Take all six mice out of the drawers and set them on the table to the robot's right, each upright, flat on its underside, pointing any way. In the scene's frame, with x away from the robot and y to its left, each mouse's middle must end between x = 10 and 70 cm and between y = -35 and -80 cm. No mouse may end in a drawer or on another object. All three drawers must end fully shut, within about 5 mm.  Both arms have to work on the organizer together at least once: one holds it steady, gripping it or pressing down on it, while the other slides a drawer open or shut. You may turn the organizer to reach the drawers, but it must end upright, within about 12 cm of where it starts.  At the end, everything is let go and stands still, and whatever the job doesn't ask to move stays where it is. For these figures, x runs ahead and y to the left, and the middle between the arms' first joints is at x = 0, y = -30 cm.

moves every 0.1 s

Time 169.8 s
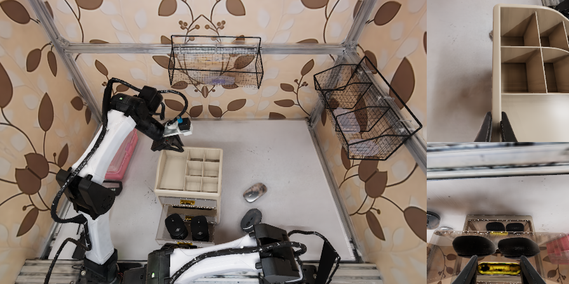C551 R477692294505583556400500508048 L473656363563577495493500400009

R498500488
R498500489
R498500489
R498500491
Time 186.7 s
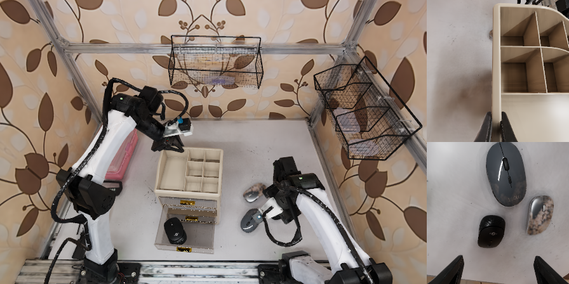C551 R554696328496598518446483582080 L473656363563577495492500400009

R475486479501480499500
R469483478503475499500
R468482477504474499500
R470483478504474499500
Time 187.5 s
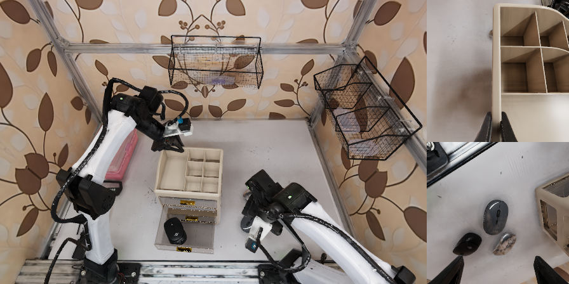C551 R534687314486597519412479543080 L473656363563577495492500400009

R470481479504474501500
R468480479504474501500
R467479479504474502500
R465481480504476502500
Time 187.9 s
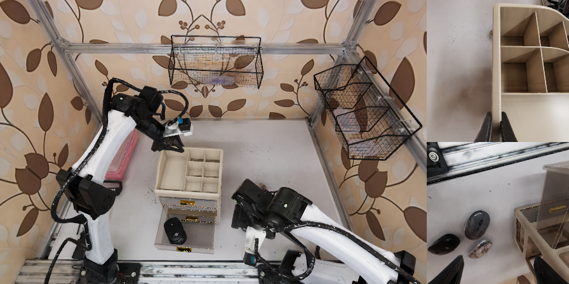C551 R524680307478596517405475517080 L473656363563577495492500400009

R464482481504477502500
R471485486503482501500
R467488491503485502500
R463489493503486502500
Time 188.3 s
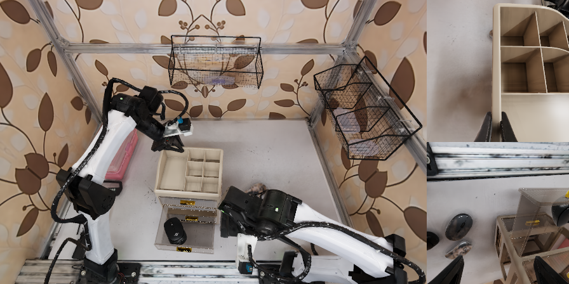C551 R515677302475596515403474501080 L473656363563577495492500400009

R455490492504485503500
R464491496504489504500
R462494502504492505500
R458496505504493506500
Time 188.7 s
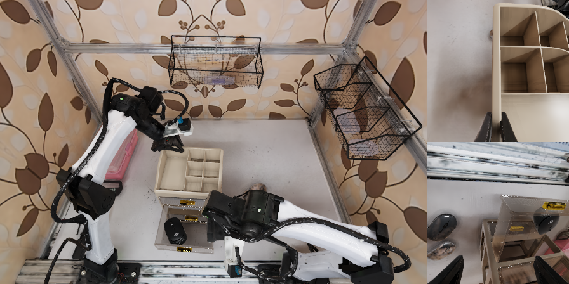C551 R504675300473595513404474490080 L473656363563577495492500400009

R449497507505492506500
R456497505504493506500
R456497506505494507500
R454496507505494507500
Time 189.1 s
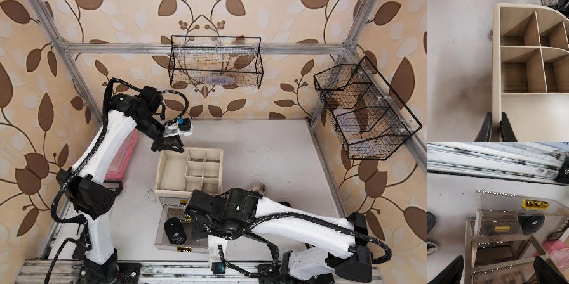C551 R493676302470595513405472486080 L473656363563577495492500400009

R449498508505494507500
R455498507504495506500
R460498506504495506500
R465496504504495506500
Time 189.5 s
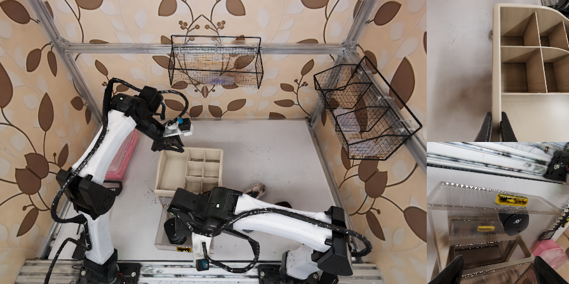C551 R483678304468594514406470484080 L473656363563577495492500400009

R467496504504495505500
R470497503503496505500
R473498502503496504500
R477498501503496504500
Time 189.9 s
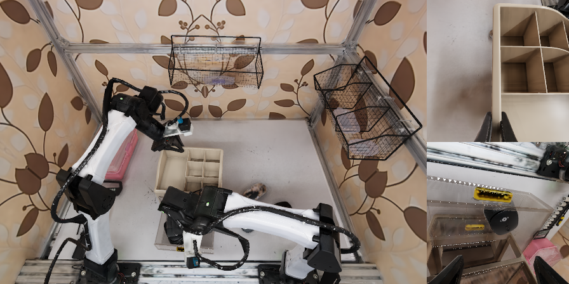C551 R476678306465593515407468482080 L473656363563577495492500400009

R479497500503496504500
R480497501503496504500
R480497501503496503500
R479498501503496503500
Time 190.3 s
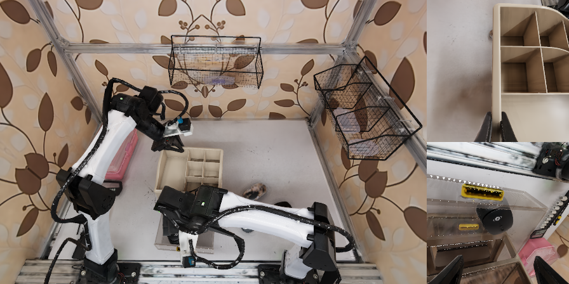C551 R473678306464592515407467481080 L473656363563577495492500400009

R482498500503496503500
R485498499502496503500
R488498499502497503500
R488498499502497503500
R489498499502497502500
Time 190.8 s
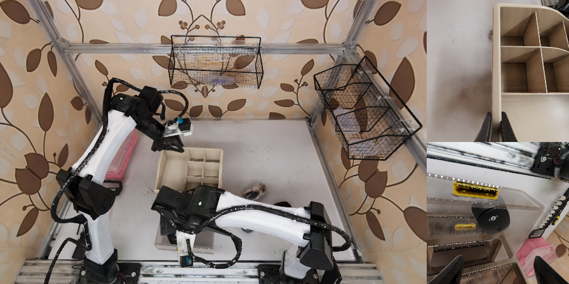C551 R471678306464592515408467481080 L473656363563577495492500400009

R489498499502497502500
R491498499502497502500
R494498499502498502500
R497499500
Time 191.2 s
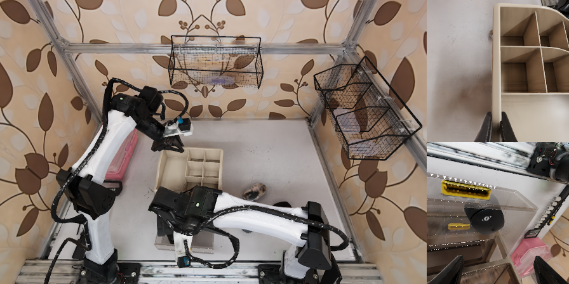C551 R469677306462591516409465478080 L473656363563577495492500400009

hold
hold
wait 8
R502513499498500495500
R501526498498500492500
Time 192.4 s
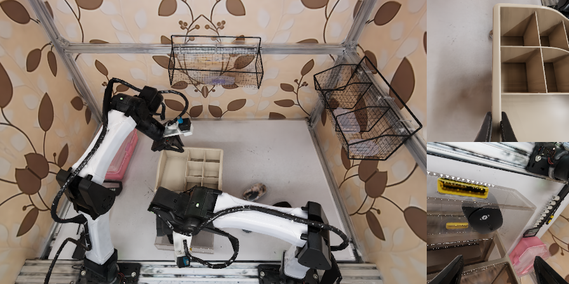C551 R468678306462591516409466477080 L473656363563577495492500400009

R501537498497500488500
R502543498496500486500
R503540499497500487500
R504535499497500489500
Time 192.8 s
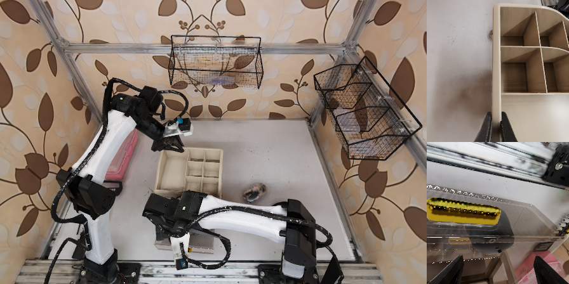C551 R468688306471595513406475478080 L473656363563577495492500400009

R504531499497500490500
R503529499498500491500
R505525499500500486500
R508521499501500482500
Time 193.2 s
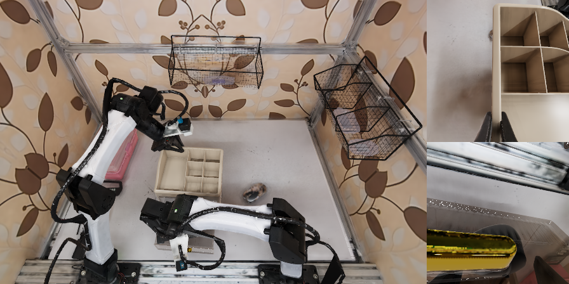C551 R468697306482598512404485478080 L473656363563577495492500400009

R507512499502500485500
R506506498500500490500
R504505496499500495494
R502505495499500496494
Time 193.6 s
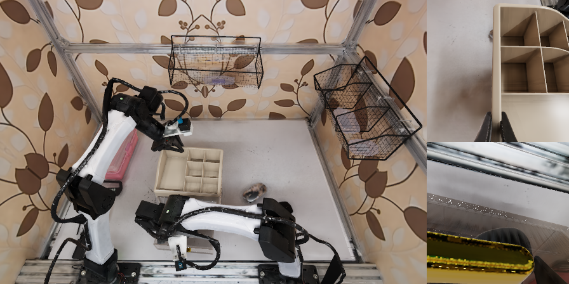C551 R469698307490598515403493478077 L473656363563577494491500400009

R503505495499500496488
R504505495498500496488
R505505495498500496488
R506504496498500496488
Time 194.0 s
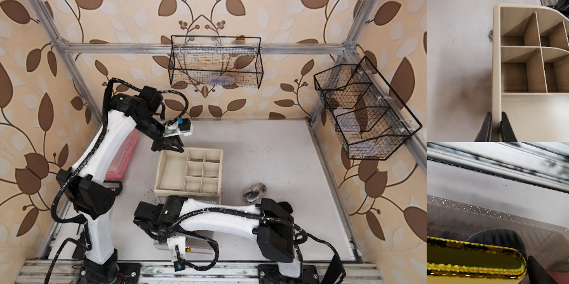C551 R468698307490598515403493478065 L473656363563577494491500400009

R506504496498500496488
R506504496498500497494
R506504496498500497494
R505499494498499499494
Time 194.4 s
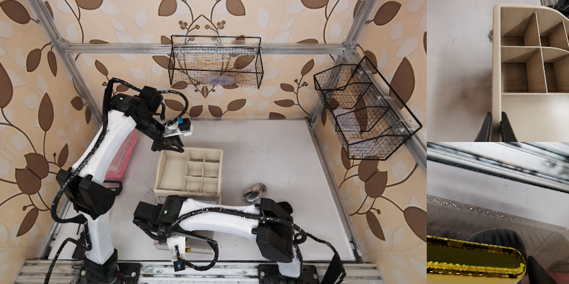C551 R468698307490598515403494478064 L473656363563577494491500400009

R505494493499499500504
R505487491499498502500
R505481490500498504500
R505462490501497510500
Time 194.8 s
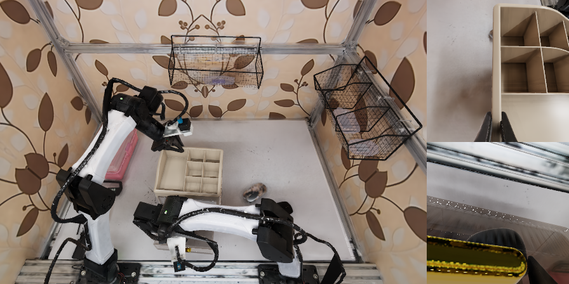C551 R469697306491598515402494479064 L473656363563577494491500400009

R503443491502497517500
R499432491502497516500
R494427490501497514500
R490444491500498511500
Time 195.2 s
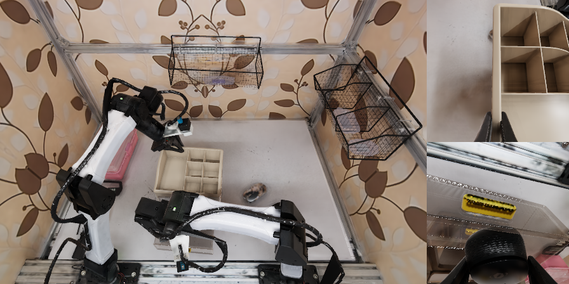C551 R470682304484597518403488477064 L473656363563577494491500400009

R491463492499498509500
R496483498499500506500
R496487505500501506500
R492486508502502508500
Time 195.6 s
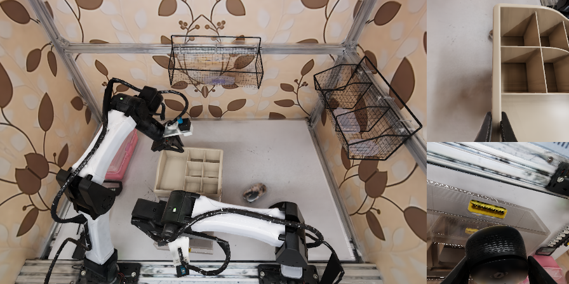C551 R471679301484598514404488475064 L473656363563577494491500400009

R490486508502502509500
R490486508502502509500
R491486508502502508500
R493487507502501507500
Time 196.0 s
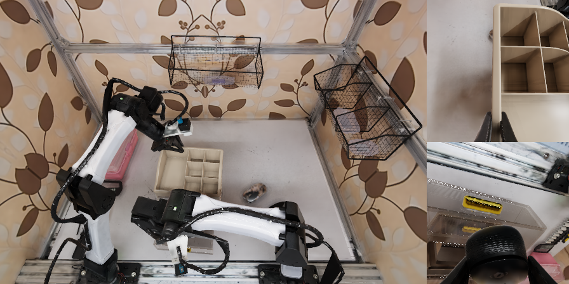C551 R470678302481597515404485476064 L473656363563577494491500400009

R496489504502501505500
R499493501501500503500
R501497501
hold
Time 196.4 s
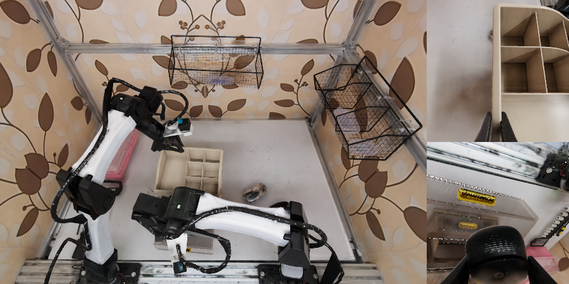C551 R469675302477596516405481476064 L473656363563577494491500400009

hold
R501502500
R501502500
R501502500
R501502500
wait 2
R501502500
hold
R516501498
R530499496500502500500
R543497494
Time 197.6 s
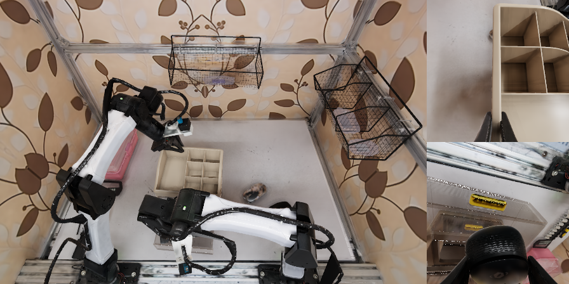C551 R474676301478596516405482476064 L473656363563577494491500400009

R534493496
R533494496500503501500
R534499496500504500500
R542502495500504498500
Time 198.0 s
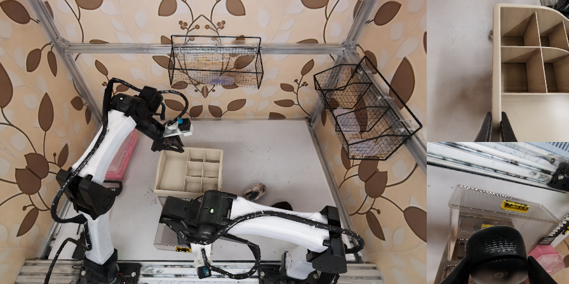C551 R484674300476596516405480477064 L473656363563577494491500400009

R534500497500504499500
R535499500500505499500
R539503501500507498500
R546506501499508497500
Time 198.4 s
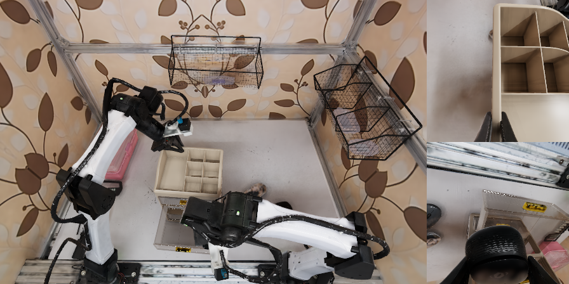C551 R497673299475595518404478481064 L473656363563577494491500400009

R536504500499506498500
R535506505499509498500
R536512509499513498500
R542516513499516497500
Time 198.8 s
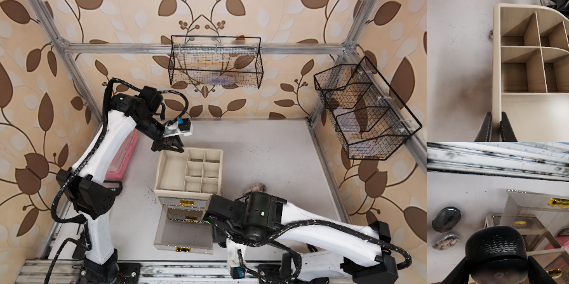C551 R509674301476595520403478491064 L473656363563577494491500400009

R542516517499519498500
R539516520500521498500
R528515516499517498500
R525516518499518498500
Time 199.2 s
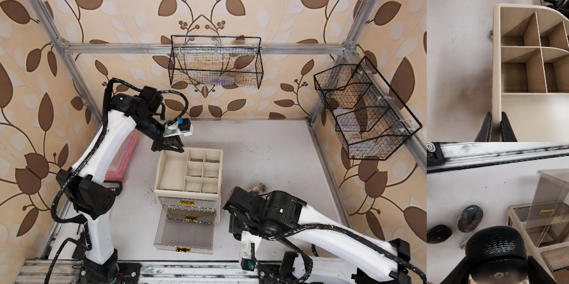C551 R521678306481595524403478509064 L473656363563577494491500400009

R525516521499520499500
R528517526500524499500
R528516527500525500500
R526515529500525500500
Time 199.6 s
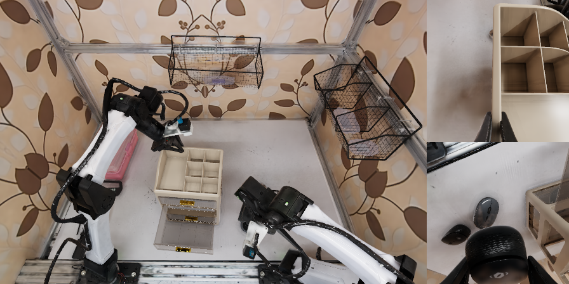C551 R532683315489596527409479535064 L473656363563577494491500400009

R526514531501525500500
R525514532501524500500
R525514534501524500500
R516511525500516500500
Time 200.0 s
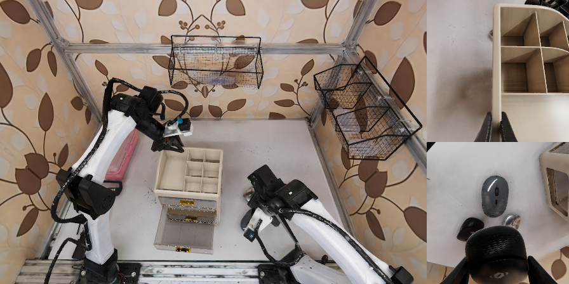C551 R541686324496595530422478559064 L473656363563577494491500400009

R516511526500516500500
R518512528500516500500
R518513526500515500500
R519514529500515500500
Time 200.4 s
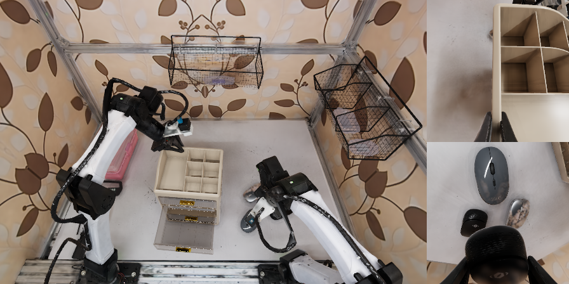C551 R548689332501595531434478571064 L473656363563577494492500400009

R520513531500515500500
R522513533500516500500
R522513535500515500500
R522511537502514500500
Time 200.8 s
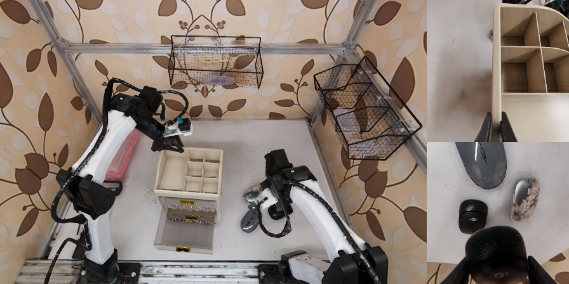C551 R555694340507596528447480582064 L473656363563577494492500400009

R525509540503514501500
R518504534504510501500
R518504535504509500500
R519505537503509500500
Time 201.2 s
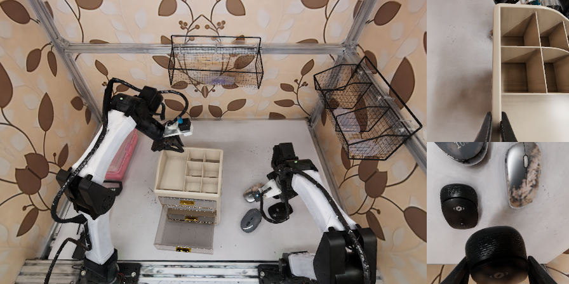C551 R562696347510596528457479588064 L473656363563577494492500400009

R525508541502511500500
R520507534502509500500
R518511532502507500500
R518517531500507500500
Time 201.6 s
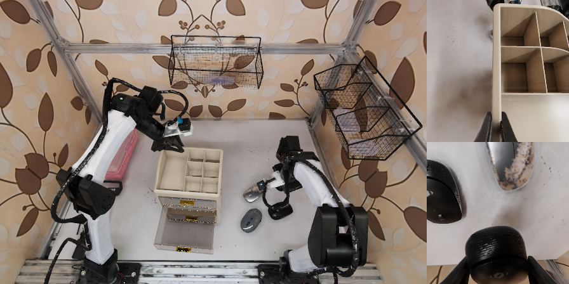C551 R570700358513596526467479592064 L473656363563577494492500400009

R520521533499507500500
R514529526495505500500
R507530517494502500500
R502530510493501500500
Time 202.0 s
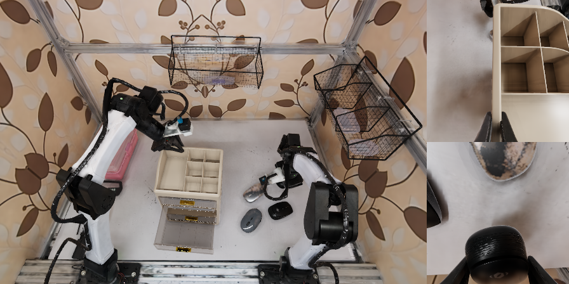C551 R574708363514597521472484595064 L473656363563577494492500400009

R501522507495501500500
R501519506495501500500
R501516506496501500500
R501517505495501500500
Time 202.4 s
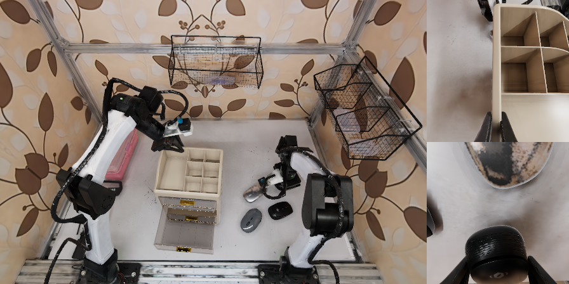C551 R574715364514598515472489595064 L473656363563577494492500400009

R501516504495501500500
R501512503496501500500
R501511503496501500500
R501511503496501500500
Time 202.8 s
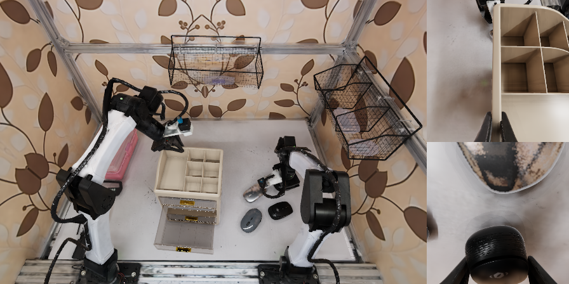C551 R574717365514598513472492596064 L473656363563577494492500400009

R502513503496501500500
R501514501495501500500
R501511501496501500500
R501508501497501500500
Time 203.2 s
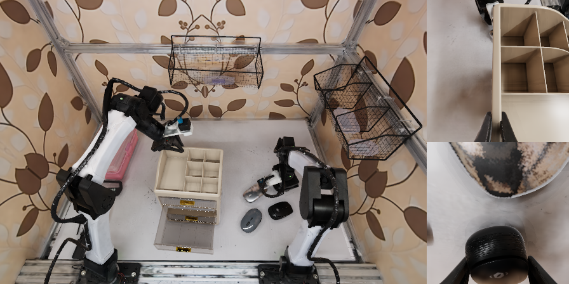C551 R574720365513599510472494596064 L473656363563577494492500400009

R501506502498500500522
R501505501498500500522
R501505501498501500515
R501505501
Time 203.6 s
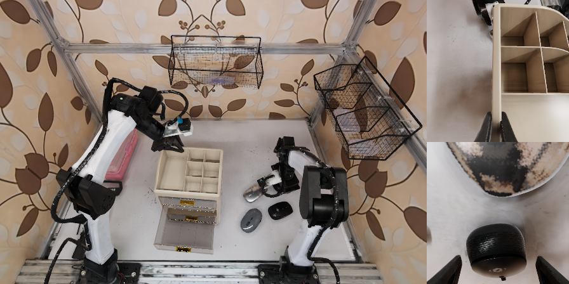C551 R574720366513599510472494596085 L473656363563577494492500400009

R500505500
R500505498
R500503497
R500501498
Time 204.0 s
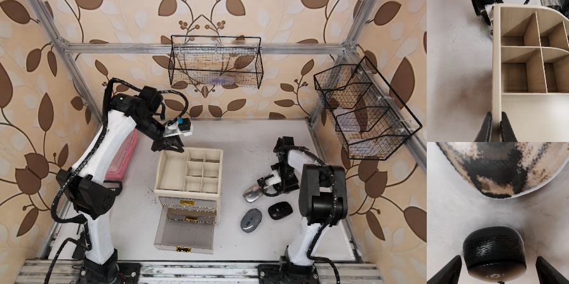C551 R574721366513599509472495596085 L473656363563577494492500400009

R500501498
R500501498
hold
hold
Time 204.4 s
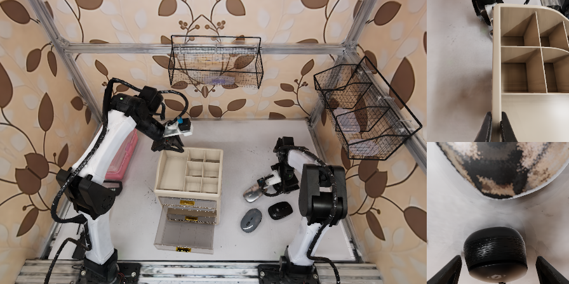C551 R574721366514599509473495596085 L473656363563577494492500400009

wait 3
R500484500505499500500
R500469500510499499500
R498447497510501497500
R496430494507502496500
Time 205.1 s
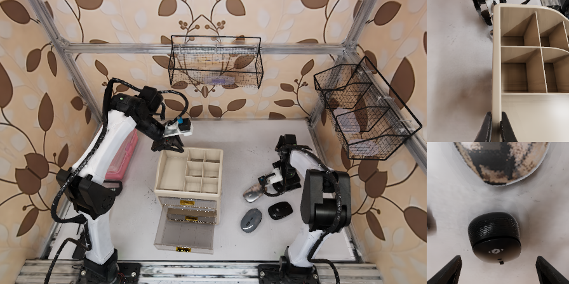C551 R574715366514598513473491596085 L473656363563577494492500400009

R488443481503501495500
R479462471500499495500
R474480456497497495500
R482491462497498497500
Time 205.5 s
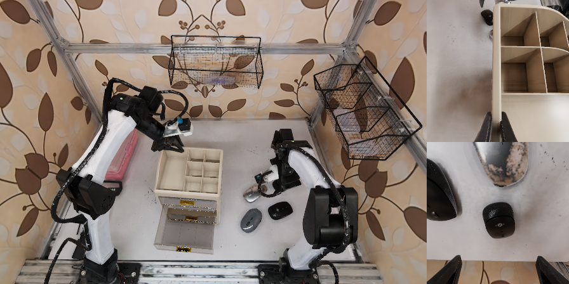C551 R568700359519597517471489595085 L473656363563577494492500400009

R483493464498497497500
R482493465500496496500
R476492460500494496500
R481493468501495497500
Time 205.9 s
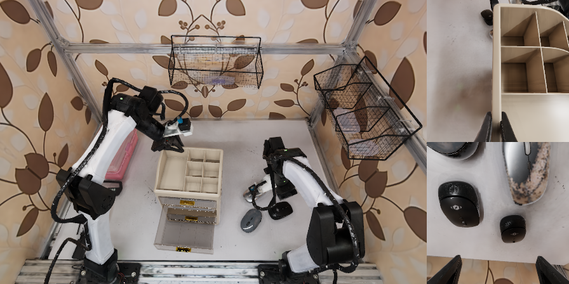C551 R562698349521596516466492593085 L473656363563577494492500400009

R483493468501495497500
R483494466500494496500
R478494460500491496500
R484494468500493497500
